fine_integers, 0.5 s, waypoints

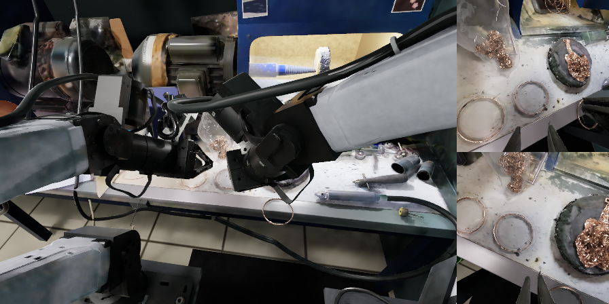R 221 39 70, 48 25 -84, 40 -92 -4, 6. L 226 134 84, 53 -48 -70, -30 -88 37, 24. Camera -77 -1 430, 69 18 -70, 17 -98 -9
22095,3908,7007,-28182,-5674,-8065,551,22645,13417,8399,25231,-2402,8548,2364

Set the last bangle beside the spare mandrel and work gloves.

18820,1274,5545,-27169,-11503,-6236,1398,22645,13431,8416,25230,-2398,8559,2408
